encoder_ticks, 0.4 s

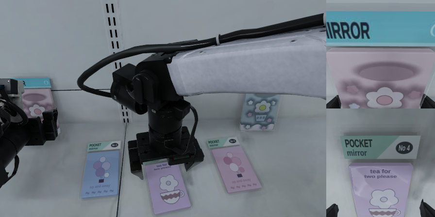R joints 50 129 104 -66 1 40, 279 22 42, 0 0 -100, 17 -98 0, 91. L joints 4 107 25 65 4 1, 422 327 75, 96 0 -29, 0 -100 0, 87. Camera 0 36 470, 74 -3 -67, -4 -100 0
2614,3514,3231,1303,2054,2502,91,2090,3270,2329,2792,2090,2062,87

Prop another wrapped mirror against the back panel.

2616,3517,3224,1305,2054,2506,92,2090,3270,2329,2792,2090,2062,74
